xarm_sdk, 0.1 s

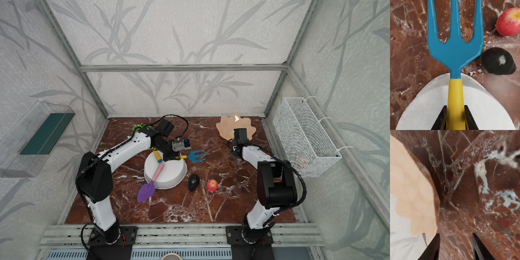R 422 -297 77, 60 -9 -80, -79 12 -61, 39. L 327 23 134, 6 -48 -88, -99 -15 1, 20. Camera -126 -63 886, 64 0 -76, 0 -100 0
right.set_servo_cartesian([422.3, -296.6, 77.5, -142.8, 0.1, -98.3])
right.set_gripper_position(352)
left.set_servo_cartesian([326.9, 23.4, 134.2, 179.1, -28.7, -81.2])
left.set_gripper_position(185)

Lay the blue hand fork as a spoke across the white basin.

right.set_servo_cartesian([437.9, -299.0, 93.1, -138.6, 0.7, -98.7])
right.set_gripper_position(341)
left.set_servo_cartesian([332.5, 23.4, 136.4, 181.0, -28.5, -82.2])
left.set_gripper_position(81)
